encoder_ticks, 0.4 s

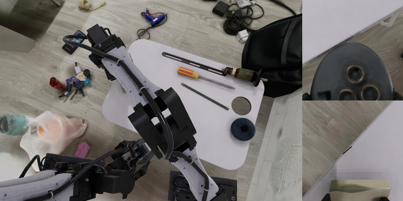R joints 42 138 118 -58 4 14, 394 108 41, 20 9 -98, 46 -89 1, 46. L joints -81 73 10 7 -21 -27, 99 4 4, 45 -47 -76, -73 -68 -1, 86. Camera 141 -76 667, 23 9 -97, 12 -99 -6
2527,3622,3395,1386,2095,2206,46,1126,2876,2163,2131,1804,1742,86

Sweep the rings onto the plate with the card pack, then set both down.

2523,3616,3385,1388,2090,2199,2,1126,2876,2163,2131,1804,1742,45
